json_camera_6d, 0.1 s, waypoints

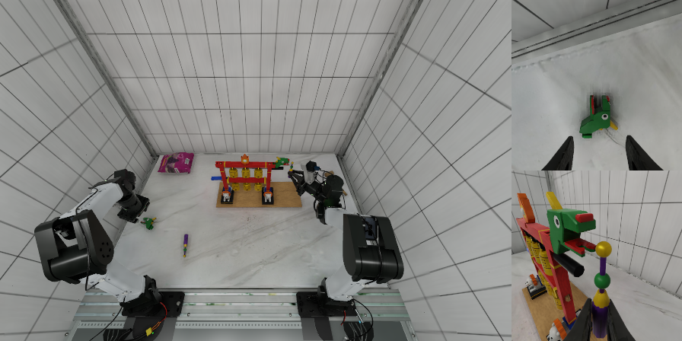R 153 11 762, -69 -53 49, 72 -52 45, 14. L -500 195 780, -19 58 79, 27 -74 61, 51. Camera 794, -1 -64 -77
{"right": {"position": [0.153, 0.011, 0.762], "rotation": [-0.013, -0.665, -0.746, 0.721, -0.523, 0.454], "gripper": 0.014}, "left": {"position": [-0.500, 0.195, 0.780], "rotation": [-0.945, -0.328, 0.016, 0.268, -0.743, 0.613], "gripper": 0.051}}

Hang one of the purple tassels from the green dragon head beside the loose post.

{"right": {"position": [0.153, 0.008, 0.759], "rotation": [-0.013, -0.647, -0.762, 0.730, -0.527, 0.435], "gripper": 0.000}, "left": {"position": [-0.500, 0.194, 0.780], "rotation": [-0.942, -0.334, 0.019, 0.276, -0.741, 0.612], "gripper": 0.051}}
